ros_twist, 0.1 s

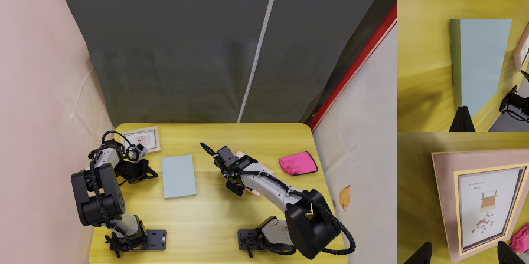R 211 -161 54, 25 -27 -93, 74 -56 37, 70. L 231 187 49, 8 -70 -71, 9 -71 70, 0. Camera -108 13 966, 51 0 -86, 0 -100 0

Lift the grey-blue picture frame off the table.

right_twist: {linear: {x: -0.005, y: -0.001, z: -0.004}, angular: {x: 0.01, y: 0.03, z: 0.00}}
right_gripper: {position: 0.070}
left_twist: {linear: {x: 0.000, y: 0.000, z: 0.000}, angular: {x: 0.00, y: 0.00, z: 0.00}}
left_gripper: {position: 0.000}
